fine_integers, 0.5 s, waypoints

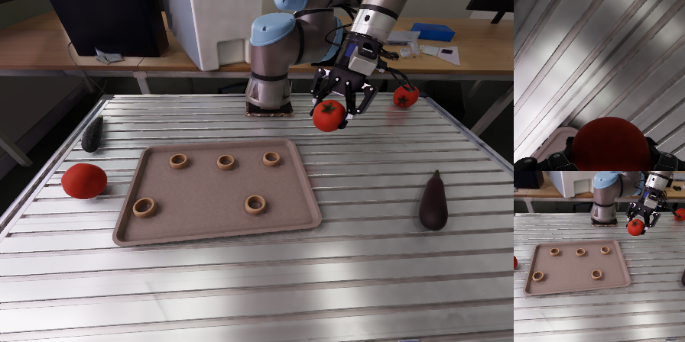R 246 115 76, 25 -28 -92, 75 66 0, 71. Camera 690 -90 369, -69 6 -72, 6 100 3
24626,11523,7583,11442,25297,-2227,7128

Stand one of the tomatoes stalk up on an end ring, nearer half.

28420,-1046,7507,13697,19679,-5984,3062
